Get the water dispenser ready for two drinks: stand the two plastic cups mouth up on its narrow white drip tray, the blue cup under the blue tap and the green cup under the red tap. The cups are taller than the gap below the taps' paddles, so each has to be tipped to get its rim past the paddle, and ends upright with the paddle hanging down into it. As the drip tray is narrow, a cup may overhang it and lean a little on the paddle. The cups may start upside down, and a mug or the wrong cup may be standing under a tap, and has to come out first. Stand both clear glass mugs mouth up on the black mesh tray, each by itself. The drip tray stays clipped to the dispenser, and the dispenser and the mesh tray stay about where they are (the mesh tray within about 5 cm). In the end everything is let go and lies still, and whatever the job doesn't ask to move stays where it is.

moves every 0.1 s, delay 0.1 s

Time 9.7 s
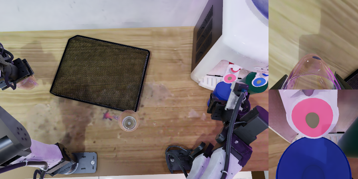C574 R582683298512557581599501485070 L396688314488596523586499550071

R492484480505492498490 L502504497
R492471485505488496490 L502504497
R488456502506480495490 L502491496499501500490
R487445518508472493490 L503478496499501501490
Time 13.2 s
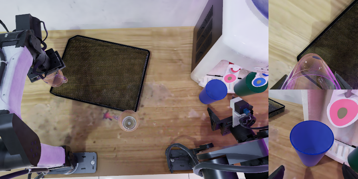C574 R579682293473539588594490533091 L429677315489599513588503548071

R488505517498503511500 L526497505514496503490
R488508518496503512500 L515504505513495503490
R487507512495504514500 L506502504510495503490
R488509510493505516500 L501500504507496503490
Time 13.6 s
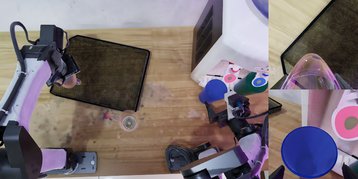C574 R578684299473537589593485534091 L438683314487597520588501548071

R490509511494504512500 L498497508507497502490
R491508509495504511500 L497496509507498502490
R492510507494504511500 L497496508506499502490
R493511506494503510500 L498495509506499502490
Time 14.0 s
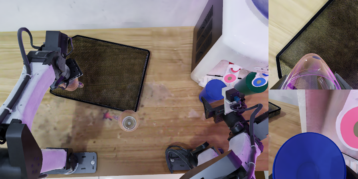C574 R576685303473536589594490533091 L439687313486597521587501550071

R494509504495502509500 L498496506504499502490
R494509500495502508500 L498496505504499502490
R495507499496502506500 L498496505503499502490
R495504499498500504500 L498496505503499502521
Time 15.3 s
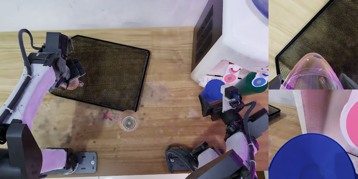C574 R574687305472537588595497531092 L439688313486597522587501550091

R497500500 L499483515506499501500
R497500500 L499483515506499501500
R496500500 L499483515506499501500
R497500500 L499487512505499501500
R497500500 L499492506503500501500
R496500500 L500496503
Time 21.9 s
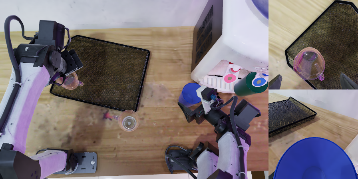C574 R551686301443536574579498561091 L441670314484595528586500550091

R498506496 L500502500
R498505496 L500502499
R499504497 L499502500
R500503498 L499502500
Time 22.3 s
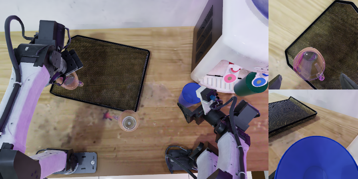C574 R551686301443536574579499561091 L441670314484595527586500550091

R499503498 L500502500
R499503498 L500502500
R500503498 L500502500
R500503498 L499502500
R500503498 L499502500
R500503498 L500502499
R500503498
R499503498
R499503498
R500503498
R500502499
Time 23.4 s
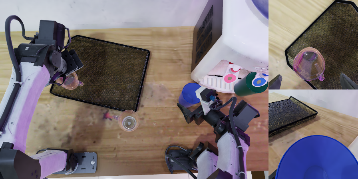C574 R551686301443536574579499562091 L441671314484595527586500551091

R500502499
R507499497498502496500
R514496496497504493500
R521490492497503489500
R527487490498501486500
R529486483497498483491 L509506489497501500500
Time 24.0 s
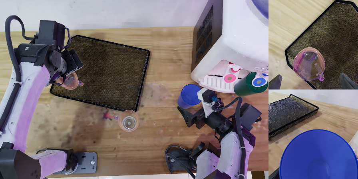C574 R552686296444542571581509559091 L441671314484595527586500551091

R531487479497495479491 L518510478495502500500
R541492489503498479495 L527510471495503500500
R550498500508502480500 L529506468497502500500
R548500504509505486500 L528500472
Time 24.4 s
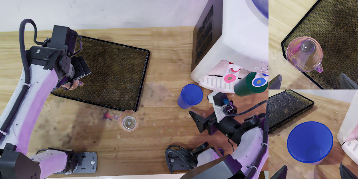C574 R561681291450550570583506555083 L447673308485596522589503546091

R538503501507508492500 L528499472501499500500
R531505500506512496500 L528501471500499500500
R525505499506514499500 L528502471
R520504498506515502500 L528502471500498500500
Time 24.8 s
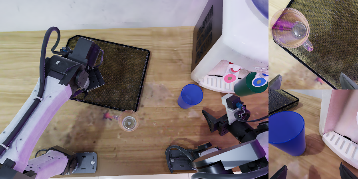C574 R573683291461549578589497546083 L459673300486596522591504542091

R517504497506516504500 L528502470501498500500
R517502497507516504500 L526503471501498499500
R519501497507516505500 L527501473501498499500
R521501497507516506500 L529499475502498498500
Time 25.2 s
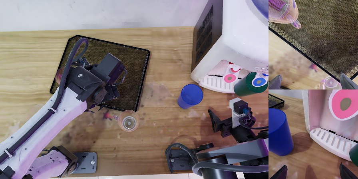C574 R580684290475543587595494531083 L470673291486597522592504538091

R522501498508516506500 L532498477502498498500
R524499499509516507500 L532498477502498498500
R525496500510515508500 L533499477502498498500
R526494500511515509500 L533498476502498498500
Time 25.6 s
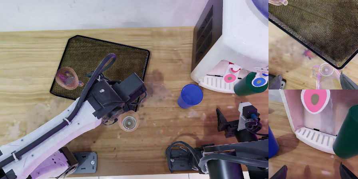C574 R589684290489535593598491515083 L481674281487597522594504535091

R525493501511513510500 L530498478502497498500
R522492501511510511500 L525498482502497497500
R518492501510508512500 L521498485502497497500
R516493500508507511500 L517497488501497498500
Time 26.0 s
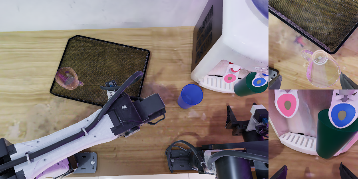C574 R599682291499525597600491504083 L491674273488597523594504533091

R512494500507506510500 L514498491
R509496499505504510500 L512497493501498498500
R506498498504504511500 L510497494502499498500
R508498498504503507500 L510496495502499498500
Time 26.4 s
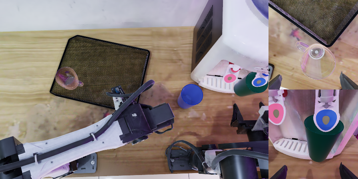C574 R603681291501519598600496499083 L495674270489597524594503534091

R509496498504503505500 L509496496
R508497498503503505500 L508496497502499498500
R506498498502503504500 L506497498
R504499498501502504500 L504497500
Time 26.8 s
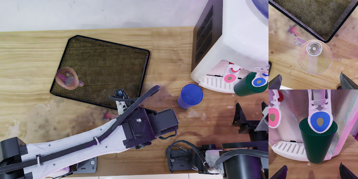C574 R605680291502516599600498498083 L497674268489596525594502534091

R501499499501501504500 L503497501
R501498500501500501500 L503497502
R502498500 L503497502
L503497501
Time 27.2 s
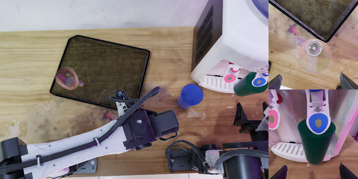C574 R605679292502515599600498498083 L497674268489596525594501534091

L503497502
R502500499 L503497501
R502500499 L503497501
L503497501
R502499500 L503497501
L503497501
L503498501
L502498501
hold
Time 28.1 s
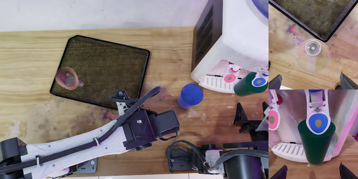C574 R605679292502515599600500498083 L498673268490596525594501535091

hold
hold
hold
R502502502499501500500 L497513503497501500500
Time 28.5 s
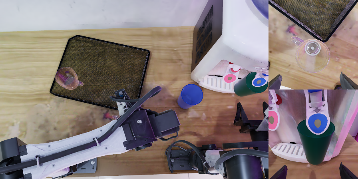C574 R605679292502515599600500498083 L498673268490596526594500535091

R503505505498501500500 L494525505495501501500
R500508511497502505500 L490536506495501502500
R496511516497502510500 L485542504495502504500
R495512521497503514500 L486539502495502504500
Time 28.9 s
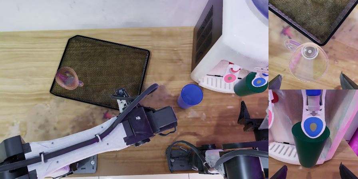C574 R609677294504513599599487498083 L499679271493596526594498535091

R495513524497504518500 L486534501495502505500
R496516525496505519500 L487529500496502504500
R498517525496506518500 L488526499496501503500
R502514522496506515500 L488519497496501503500
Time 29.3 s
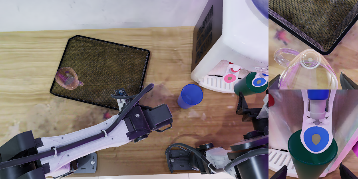C574 R608677303501512599599488500083 L497687273492596525594499534091

R505512518496507512500 L489514496496501503500
R507508514497506507500 L491510496496501503500
R508506509498506504500 L494506498498500502500
R507505504498505503500 L495503499
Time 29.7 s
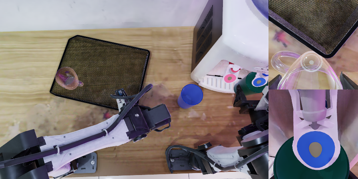C574 R607679309502513599600497499083 L497689273491596525594500534091

R507503502498504502500 L497501500500500501500
R505503502498503501500 L499499501
R502502501
R499501501499501500500 L499500502
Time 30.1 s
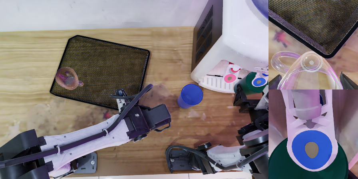C574 R608680309503514599600499497083 L497689273491596525594500534091

R496501500 L498500502
R496501500 L498500501
R496501500
R496501500
R496501500
R498501500
hold
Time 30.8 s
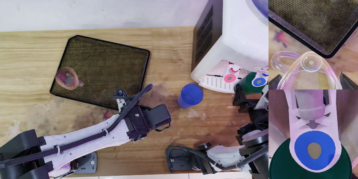C574 R607680309502514599600500498083 L497689273491596525594500534091

hold
hold
hold
hold
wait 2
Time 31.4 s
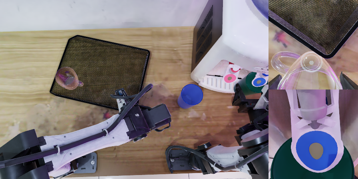C574 R607680309503514599600499497083 L497689273491596525594500534091

hold
hold
hold
R500500500501499500460 L500500500501499500460
